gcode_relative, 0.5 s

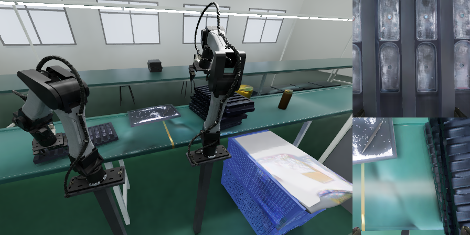R 274 -299 308, 46 1 -89, -1 -100 -2, 93. L 201 459 39, 38 16 -91, 27 -96 -6, 78. Camera -446 49 509, 83 -25 -50, -28 -96 0

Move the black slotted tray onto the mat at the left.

T2 G91 G1 X-0.3 Y-0.1 Z0.0 A-0.2 B0.0 C0.0 S70.9
